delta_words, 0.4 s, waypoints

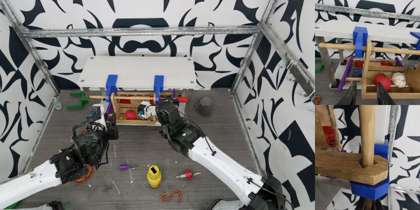R 41 553 485, 3 25 97, 2 -97 25, 9. L -186 574 419, 10 14 99, 99 -10 -8, 32. Camera 889, 0 77 63, 100 1 0

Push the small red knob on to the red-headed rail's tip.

R right 0 close 9 L left 36 down 57 near 14 tipnear 5 cw 16 tipleft 9 open 5
